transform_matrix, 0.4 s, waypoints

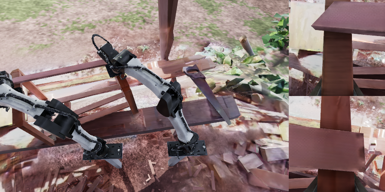R 379 137 245, 57 17 -81, 37 -93 6, 40. L 202 583 270, 45 29 -85, 38 -92 -12, 38. Camera -182 10 914, 50 -2 -86, -4 -100 0
right matrix: 0.739 0.365 0.566 0.379 0.330 -0.929 0.168 0.137 0.587 0.062 -0.807 0.245; gripper: 0.040
left matrix: 0.812 0.376 0.446 0.202 0.264 -0.919 0.295 0.583 0.520 -0.122 -0.845 0.270; gripper: 0.038

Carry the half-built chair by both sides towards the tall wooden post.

right matrix: 0.709 0.354 0.610 0.383 0.295 -0.934 0.200 0.139 0.641 0.039 -0.767 0.265; gripper: 0.000
left matrix: 0.792 0.372 0.483 0.208 0.230 -0.916 0.329 0.589 0.565 -0.150 -0.811 0.281; gripper: 0.000
